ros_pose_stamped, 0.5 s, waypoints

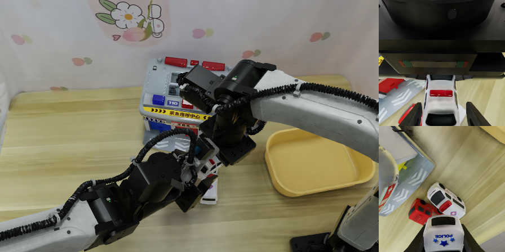R 213 -83 124, -3 6 -100, -87 -50 0, 38. L 183 -38 133, 44 -73 -53, -86 -51 -1, 54. Camera -47 25 752, 48 -7 -88, -14 -99 0
right_pose: {position: {x: 0.2134, y: -0.0826, z: 0.1239}, orientation: {x: -0.864, y: 0.502, z: 0.026, w: 0.018}}
right_gripper: {position: 0.0381}
left_pose: {position: {x: 0.1831, y: -0.0385, z: 0.1332}, orientation: {x: 0.759, y: -0.433, z: 0.426, w: 0.235}}
left_gripper: {position: 0.0543}

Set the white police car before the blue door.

right_gripper: {position: 0.0000}
left_pose: {position: {x: 0.1827, y: -0.0373, z: 0.1307}, orientation: {x: 0.761, y: -0.436, z: 0.422, w: 0.229}}
left_gripper: {position: 0.0535}
